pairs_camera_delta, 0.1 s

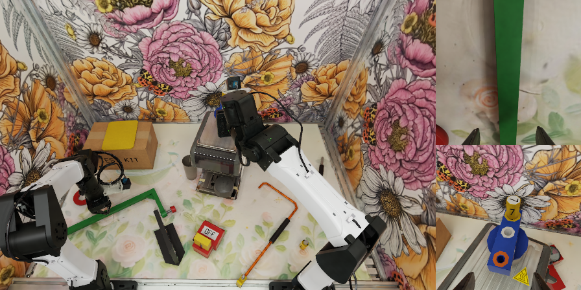R 36 -90 695, -15 -42 89, 99 -13 10, 49. L -412 223 884, 0 67 74, 50 64 -58, 49. Camera 883, -1 -64 -77

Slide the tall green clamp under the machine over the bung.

R: position x=+0 y=+0 z=+0 rotation rx=-0.1 ry=+0.0 rz=-0.1 grip=+1 | L: position x=+1 y=+10 z=+10 rotation rx=+0.2 ry=+0.1 rz=-0.1 grip=+1
